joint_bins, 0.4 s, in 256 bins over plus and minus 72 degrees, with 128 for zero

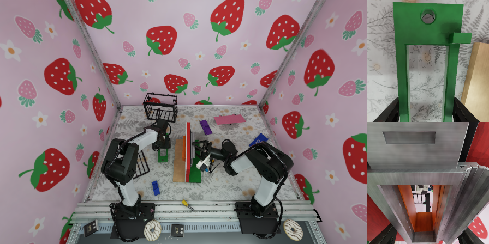R joints 33 105 26 78 -40 -90, 280 1 158, 30 95 0, 0 0 100, 72. L joints -20 102 65 -38 -2 -22, 348 183 51, 24 -7 -97, 4 -100 8, 60. Camera -117 65 878, 62 -1 -78, -1 -100 0

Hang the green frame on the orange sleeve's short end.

128 128 128 128 128 128 86 141 112 125 130 155 129 53
